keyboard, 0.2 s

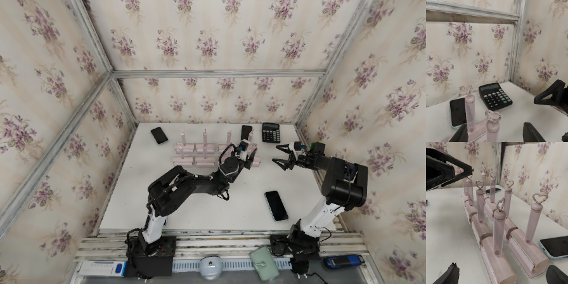R 325 711 511, -91 9 41, 41 -5 91, 81. L 180 646 500, 58 -7 81, 81 -4 -59, 50. Camera 875, 1 77 63, 100 -1 0

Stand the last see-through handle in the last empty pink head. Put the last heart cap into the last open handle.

esc
